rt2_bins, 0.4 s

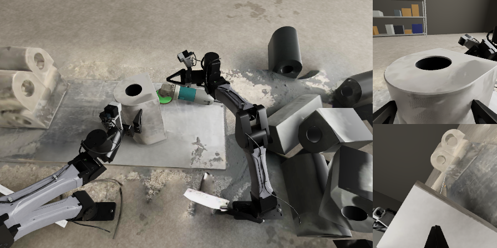R 482 20 271, -9 100 -1, 48 3 -88, 0. L 310 165 297, 97 -26 0, -26 -97 -1, 92. Camera -107 -39 904, 51 -1 -86, -1 -100 1

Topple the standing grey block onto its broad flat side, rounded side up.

0 121 130 129 128 126 133 255 116 132 126 130 129 129 0
